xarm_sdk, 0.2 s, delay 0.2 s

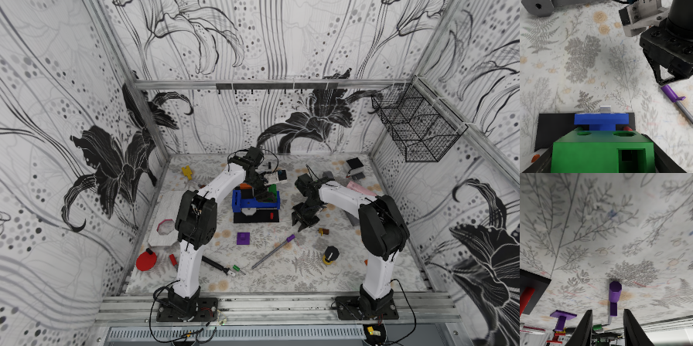R 281 -96 59, -18 31 -93, -80 -60 -5, 32. L 393 4 138, 0 -62 -79, -100 0 0, 66. Camera -129 58 895, 64 0 -77, -1 -100 -1
right.set_servo_cartesian([281.3, -96.3, 58.6, -177.2, 20.8, -52.4])
right.set_gripper_position(282)
left.set_servo_cartesian([392.9, 3.5, 138.2, 179.9, -38.1, -89.9])
left.set_gripper_position(589)

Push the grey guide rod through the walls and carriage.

right.set_servo_cartesian([270.1, -96.6, 56.5, -179.5, 21.2, -52.8])
right.set_gripper_position(286)
left.set_servo_cartesian([392.7, 3.3, 138.1, 179.9, -38.1, -89.8])
left.set_gripper_position(222)
